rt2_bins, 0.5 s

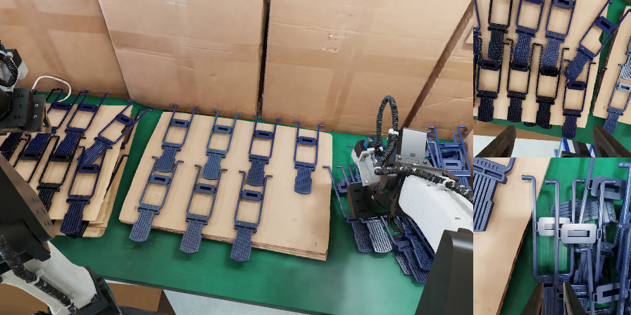R 306 -225 66, 40 11 -91, 31 -95 1, 20. L 261 422 230, 32 7 -94, 23 -97 1, 76. Camera -111 -32 728, 59 10 -80, 16 -99 0

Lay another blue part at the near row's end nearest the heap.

0 129 128 124 128 127 127 199 128 128 128 128 128 128 48
